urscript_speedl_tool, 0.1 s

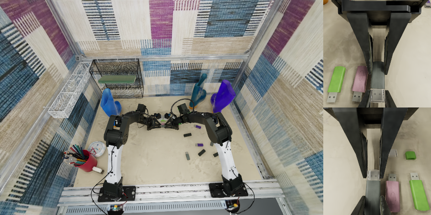R 20 872 541, -83 56 -2, -2 1 100, 18. L -27 865 541, 82 57 3, 4 0 -100, 17. Camera 896, -1 77 64, 100 1 0

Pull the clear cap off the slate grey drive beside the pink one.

speedl(in_tool([-0.014, -0.002, 0.005, 0.00, 0.00, 0.00]), a=5) # right
rq_move(234) # right
speedl(in_tool([-0.038, 0.006, -0.031, -0.05, -0.01, 0.02]), a=5) # left
rq_move(250) # left
